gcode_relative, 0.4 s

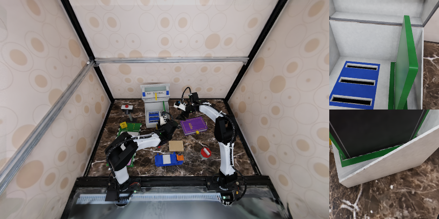R 477 -55 116, 19 70 -69, 97 -23 4, 94. L 386 67 164, 94 15 -32, 18 -98 5, 36. Camera -130 60 887, 64 -1 -76, -1 -100 0

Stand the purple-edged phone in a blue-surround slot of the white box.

T1 G91 G1 X0.0 Y0.0 Z0.0 A0.0 B0.0 C0.0 S94.3
T2 G91 G1 X-32.2 Y33.3 Z-8.2 A-4.9 B4.9 C8.4 S35.6
